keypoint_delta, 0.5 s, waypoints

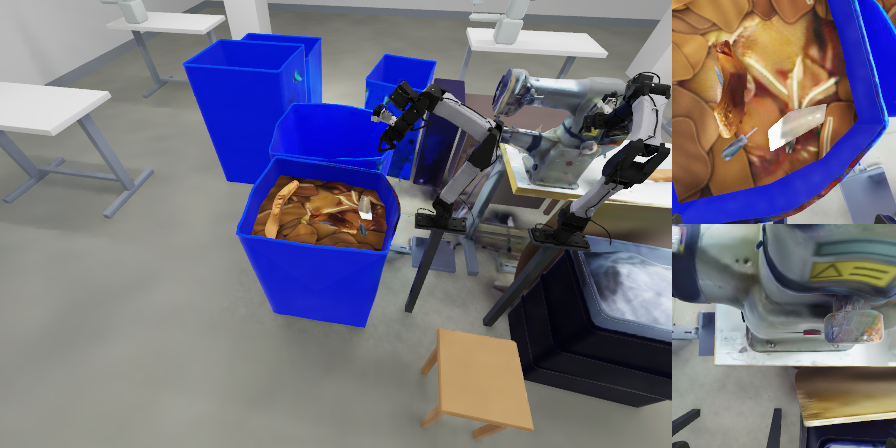R 983 637 1028, 9 87 49, 98 -1 -18, 92. L 185 657 1004, -46 86 23, 47 1 88, 92. Camera 951, 0 74 67, 100 1 0

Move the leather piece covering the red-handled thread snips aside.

L468493491457492490500493472
